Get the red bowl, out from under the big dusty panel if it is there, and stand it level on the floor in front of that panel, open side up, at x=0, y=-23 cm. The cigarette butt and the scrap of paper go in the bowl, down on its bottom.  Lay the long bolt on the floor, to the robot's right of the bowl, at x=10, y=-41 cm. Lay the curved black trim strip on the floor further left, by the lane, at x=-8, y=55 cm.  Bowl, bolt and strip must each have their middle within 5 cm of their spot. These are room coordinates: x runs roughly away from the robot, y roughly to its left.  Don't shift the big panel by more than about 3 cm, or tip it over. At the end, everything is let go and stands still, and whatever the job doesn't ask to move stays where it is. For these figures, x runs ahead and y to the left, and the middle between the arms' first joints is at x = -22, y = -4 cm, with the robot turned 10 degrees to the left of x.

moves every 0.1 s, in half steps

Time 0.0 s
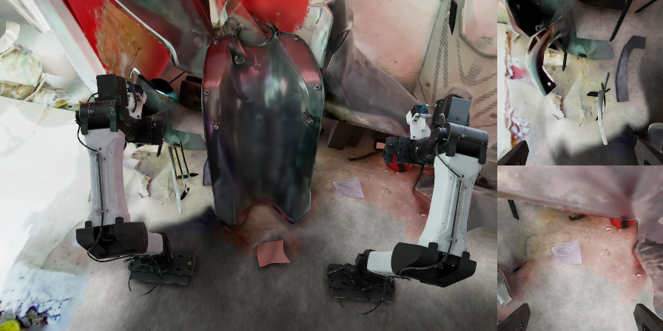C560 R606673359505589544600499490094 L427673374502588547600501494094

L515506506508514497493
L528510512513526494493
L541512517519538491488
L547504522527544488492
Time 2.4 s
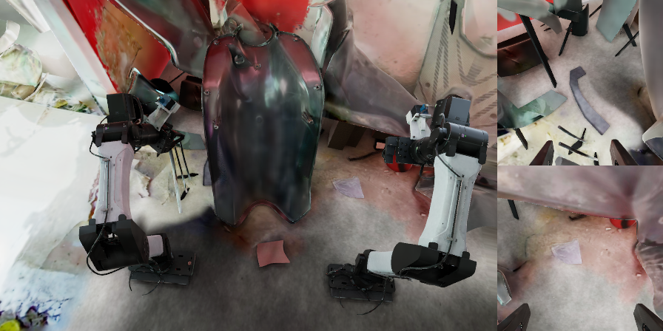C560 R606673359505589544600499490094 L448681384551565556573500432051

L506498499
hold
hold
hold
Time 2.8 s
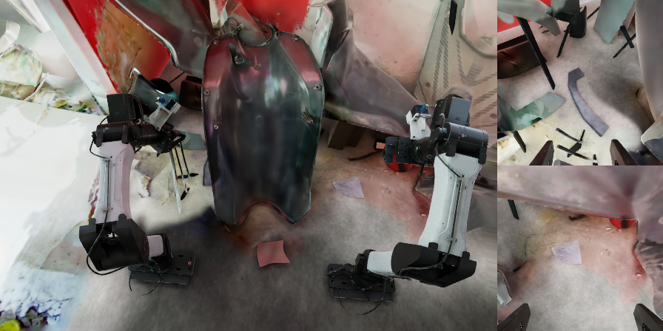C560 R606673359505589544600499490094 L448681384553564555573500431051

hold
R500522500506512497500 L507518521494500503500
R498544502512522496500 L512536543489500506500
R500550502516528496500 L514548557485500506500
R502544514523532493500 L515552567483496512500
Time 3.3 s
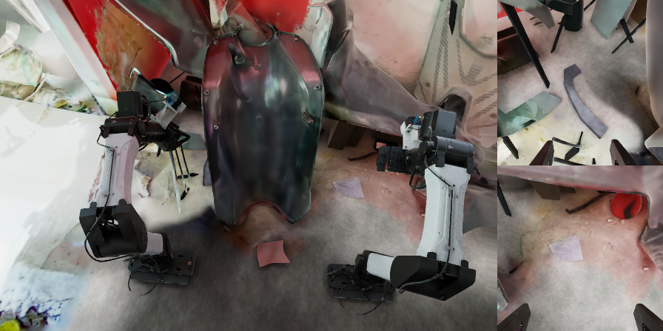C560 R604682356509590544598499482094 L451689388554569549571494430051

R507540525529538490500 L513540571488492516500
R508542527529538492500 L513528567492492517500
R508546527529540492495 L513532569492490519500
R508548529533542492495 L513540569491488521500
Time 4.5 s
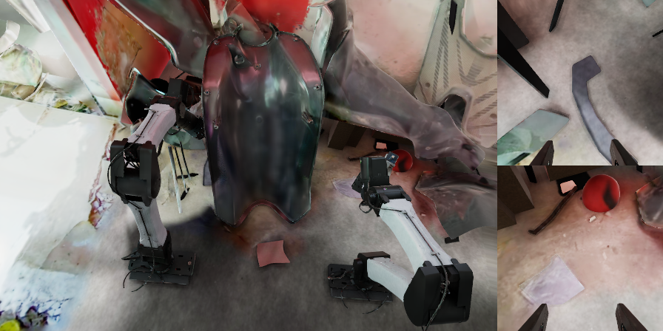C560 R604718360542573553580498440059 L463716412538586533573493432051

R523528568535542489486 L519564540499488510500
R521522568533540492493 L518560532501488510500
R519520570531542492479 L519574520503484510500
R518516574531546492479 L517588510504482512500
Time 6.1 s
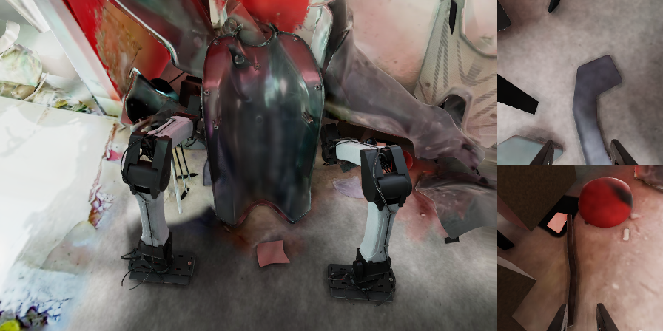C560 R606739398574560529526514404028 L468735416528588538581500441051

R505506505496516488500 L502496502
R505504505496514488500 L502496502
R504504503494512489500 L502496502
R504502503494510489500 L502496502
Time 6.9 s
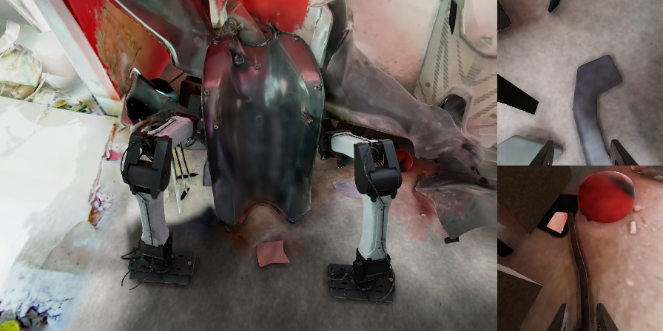C560 R606741402577560523517515403028 L468735416528588538581500442051

R505496493494502489500 L502496502
R505496493494502489500 L502496502
R505496493494502489500
R505496495495500491500
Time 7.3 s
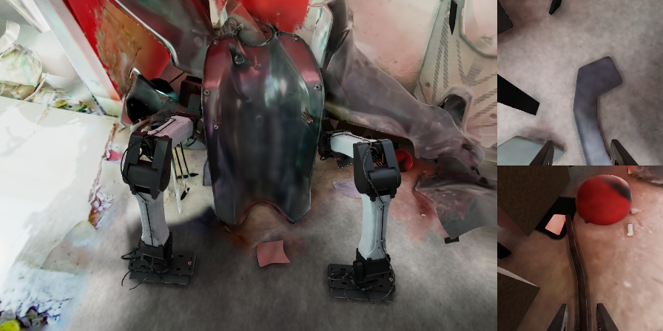C560 R606741401579558521517514402028 L468734416528588539581500442051

R504496497497500494500
R502496500
hold
hold
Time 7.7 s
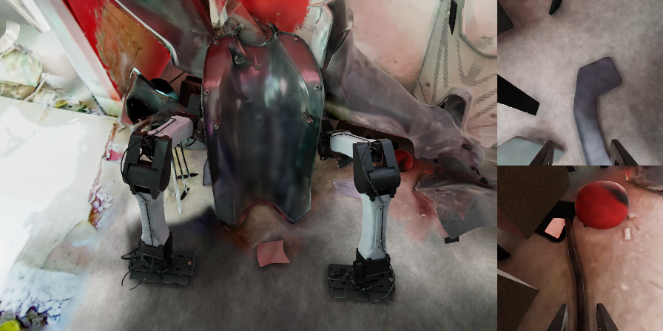C560 R606740401580556521517512402028 L469734416528588539581500441051

hold
hold
R511506505496488501500 L515524510500504500500
R521508509494478499500 L527546523500506500500
R530510512492474499500 L534560530500508500500
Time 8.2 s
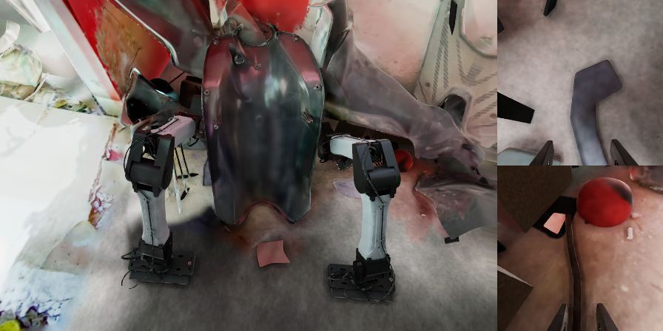C560 R607744400580556522523506403028 L471738418528588538580500440051

R526494517498478500500 L526548525500506500500
R530482530503472504500 L513526519
R530488530501466504500 L506506517506502497500
R528490531499464504500 L504502516508502497500
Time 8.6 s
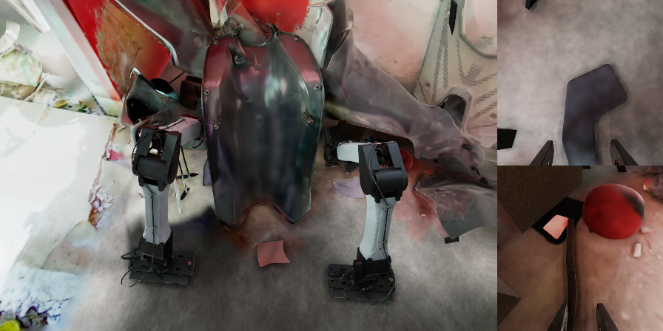C560 R613745400578555529534501406028 L473743419529589536579499439051

R518492532503472506500 L504514512
R510496529505482507500 L501524508
R501498522507488507500 L501528504
R500502518509492507500 L500524500
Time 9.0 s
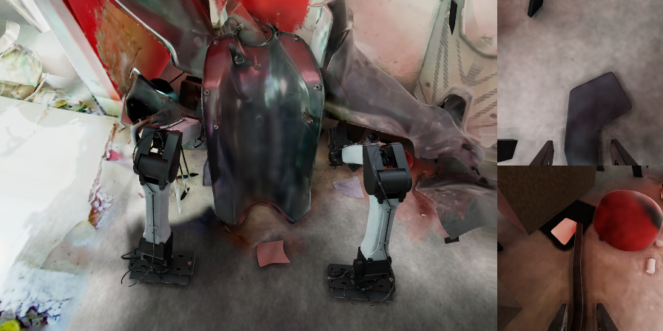C560 R615745403576556533541499409028 L474744421530588538579500439051

R502508514507494507500 L497518496
R503516510507496507500 L497516494
R505520507505496507500 L497516494
R503520504503496508500 L497516492
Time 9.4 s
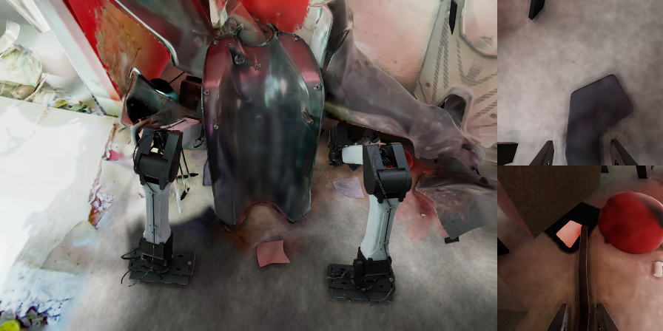C560 R615745404576555535542501409028 L474745422530587539579500439051

R502518502503496508500 L497516492
R500514502503496508500 L497516490
R500512502503496508500 L497514492
R500512502503496508500 L497508494
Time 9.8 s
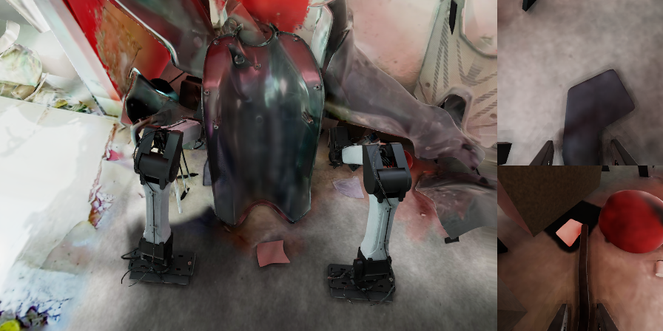C560 R615746404575555535542501409028 L474746421530588538579500438051

R502512502503496508500
R500510502503498506500
R501502504
hold
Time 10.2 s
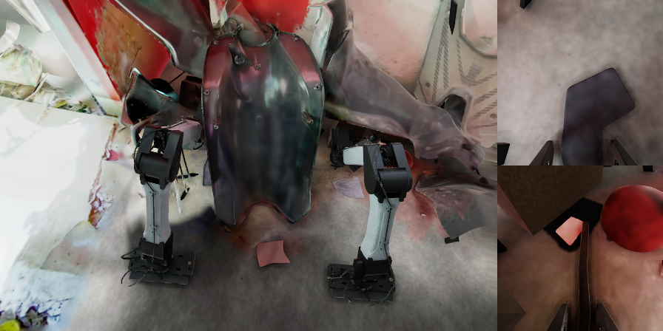C560 R616747405574556537543503410027 L474747420530588538578500438051

hold
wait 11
L500502500
L500504500
hold
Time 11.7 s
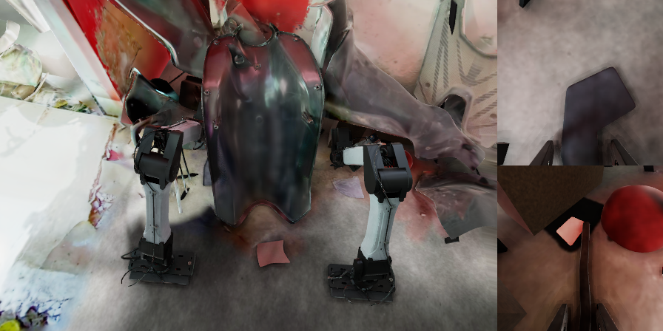C560 R616747405574556537543503410027 L474747420530588538578500438051

hold
R500502498500500500478 L500502502500498500469
R500502498500500500478 L500502502500498500469
R499502496498500500491 L500502500498498500483
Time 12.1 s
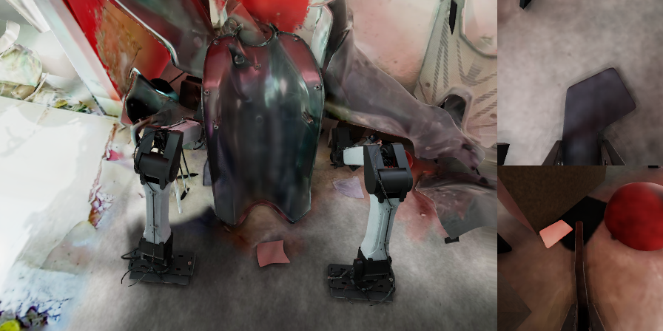C560 R615747406572557538543506410011 L474747420530588538578500438036

R503502494496500497495 L498502500498500500485
R503502494496500497495 L498502500498500500485
R503502494496500497495 L500502500500500502485
R503502494
R503502494
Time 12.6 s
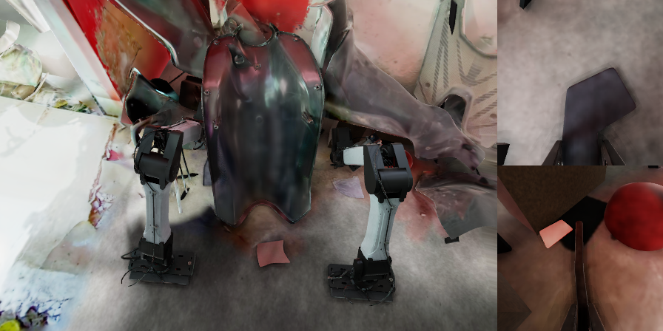C560 R615747406572557538543506410011 L474747420530588538578500438036

R503488494496500497489 L498486502
R503472496 L498470500
R503466496 L498464502
R502460502 L501458504
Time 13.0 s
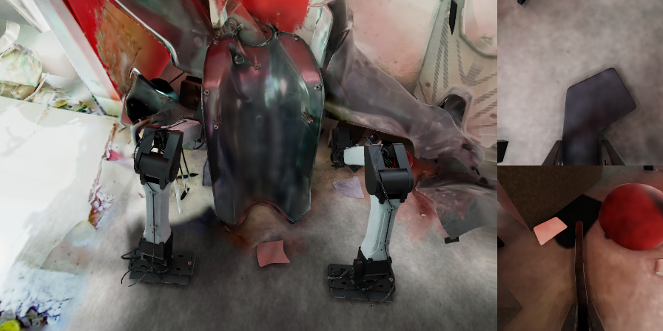C560 R615747403573559535544500410011 L474747420530589536578499438036

R501464510508502499490 L501460506
R500464516512502500490 L501462508
R501464520514502500490 L501462510506498499490
R501464520514502500490 L502462512508498499490
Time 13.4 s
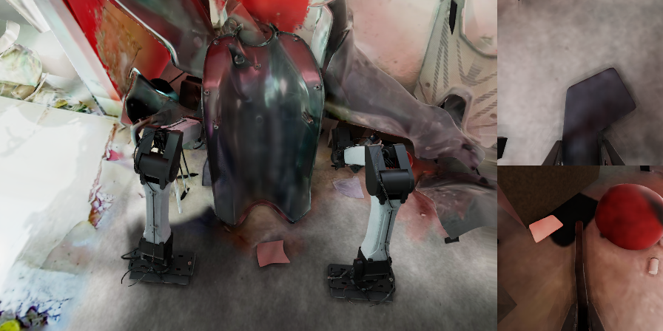C560 R615746402573559534544497410011 L474747419529589534578498438036

R501464522514502500490 L502462512508500499490
R501466522516502500490 L502462512508500499490
R501466522516502500490 L502462512508500499490
R501468524516502500490 L502466512508500499490
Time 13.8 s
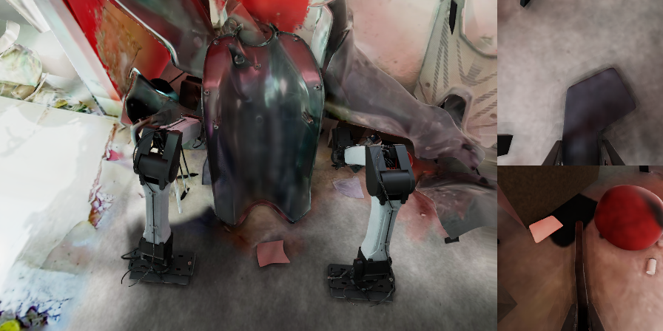C560 R615745402573559534544497410011 L474744420529589536579499438036

R501472522514502500490 L501476510506500499490
R501478520512502500490 L501492504
R500484518512502500490 L500504498
R500488514510502499490 L499508496
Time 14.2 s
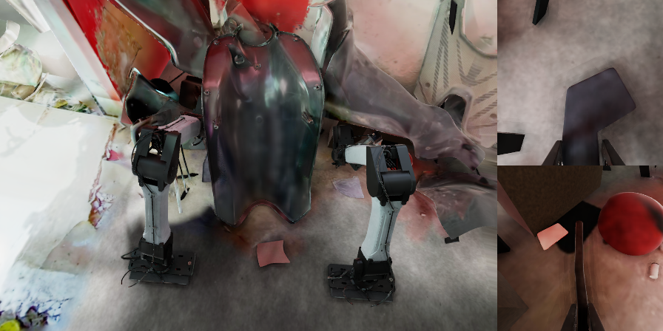C560 R615743404573558536544501410011 L474741421530588538579500438036

R501492508506502499490 L500508498
R501494504 L500508498
R500496502 L500508498
L500508498
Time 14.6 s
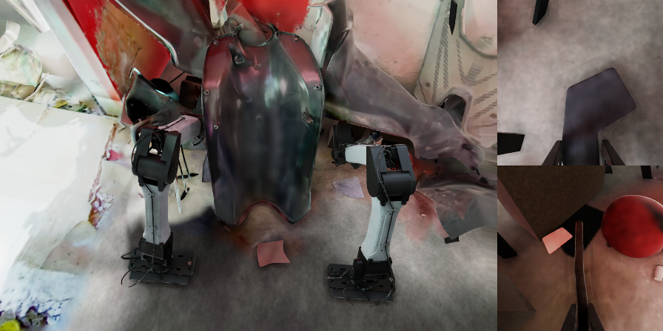C560 R615742405573558537543504410011 L474741421530588538579500438036

L500506498
R501500496 L500506498
R501500496 L500506498
L500506498
L500506498
L500506498
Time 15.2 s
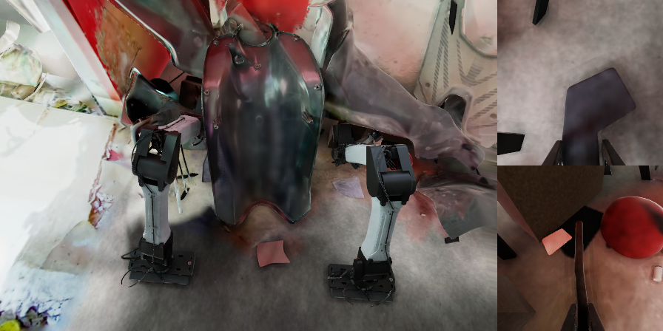C560 R615742405573557537543504410011 L474741421530588538579500438036

L500506498
L500506498
L500506498
R484478470507490493490 L496464482501506492490
R468452442517480488490 L492422469502510484490
R467444422519480487490 L488396457504514481490
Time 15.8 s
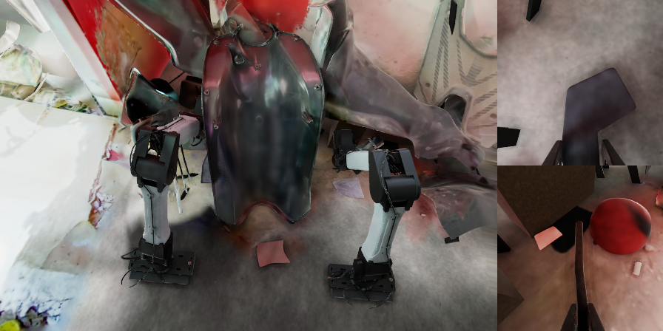C560 R614739397573555541547504412011 L474738418533587536577497437036

R467442436521480489490 L485376460507514479490
R475450449521482491490 L487380459508512481490
R485476464513488492490 L495426462502512486490
R494494454506494497490 L492438459498510488490
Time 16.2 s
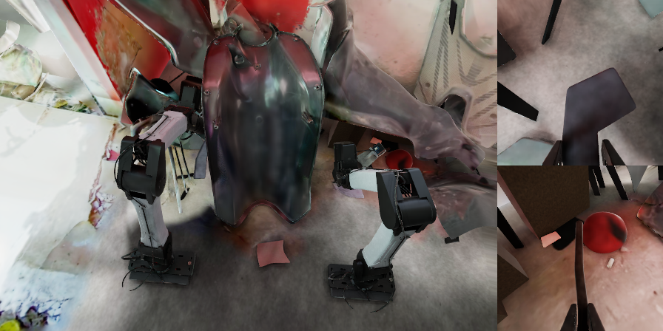C560 R611731388572547551553509416011 L471722415541583539575494434036

R501502445500498502490 L488434455498508488490
R506508423497498504490 L481416450500506488490
R502508441497498504490 L485422464505506489490
R508518440493502507490 L485422460505504489490
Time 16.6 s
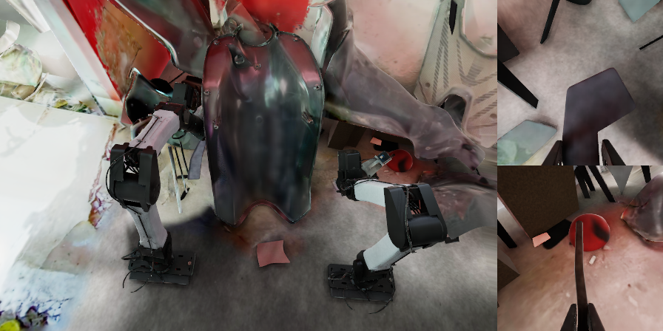C560 R612728379572547551553511416011 L468713410544582538573491433036

R513530434487504510490 L480426458503504490490
R519538413483506510490 L473416451503500490490
R513536432485504510490 L479426462505502491490
R511542434485502510490 L477422461505500491490
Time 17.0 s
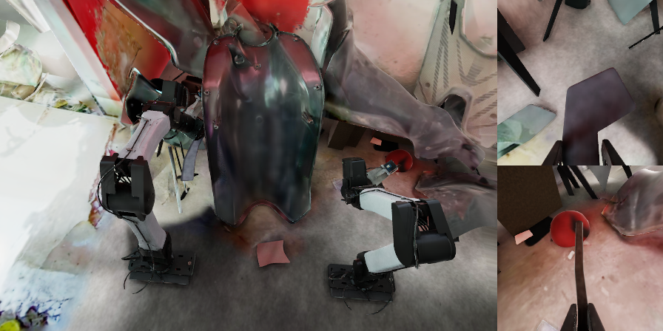C560 R614728369573549547549510414011 L464705404546580538574489434036

R511550430485502510490 L472424457503498494490
R515556413485504508490 L461418451503494494490
R509546434487502508490 L472426459505496493490
R510550442489504508490 L468430458505492495490
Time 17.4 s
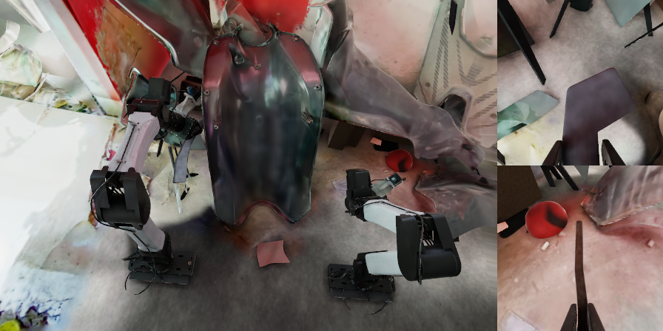C560 R617732359574552543546507412011 L458696398545580540577489437036

R514558442489504508490 L462436455503490496490
R519572429487506508490 L446436447501484496490
R511556448491504509490 L460444459503488496490
R501540478497500508490 L456448457503486496490
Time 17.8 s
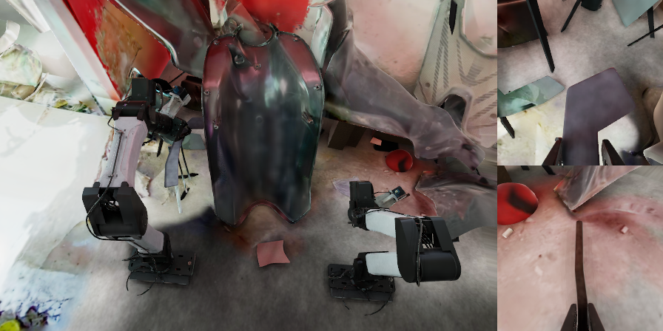C560 R621739349576555535542501409011 L451690392541580544582488444036

R494530501503498508490 L450456456503484496490
R492534501503496508490 L433458450501478496490
R493536495499496506490 L452464460504484497490
R493534495499496506490 L454476460502484498490
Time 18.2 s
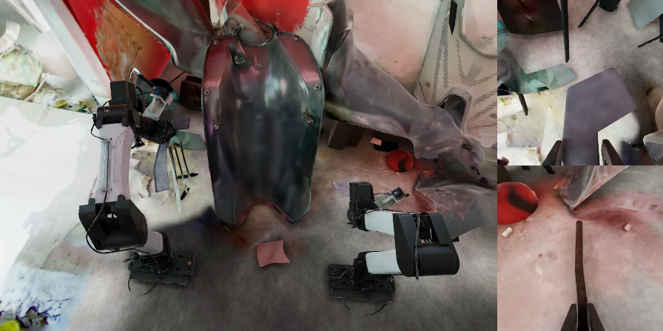C560 R621741349575554537542503409011 L441685387536580549588488454036

R494530497499496506490 L448486460499482496490
R493532495497496506490 L430490457499476496490
R493530493497496506490 L449494462499482496490
R493530493495496507490 L455500464499484496490
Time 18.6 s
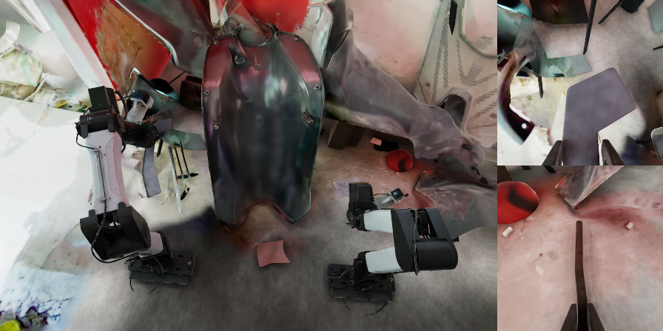C560 R621742350575554537542504409011 L430684383529580552594488467036

R493530493495496507490 L449506464499482496490
R493532493495496507490 L432510461499476496490
R493530493495496507490 L454506470501482496490
R493526491495496507490 L458508473501484496490
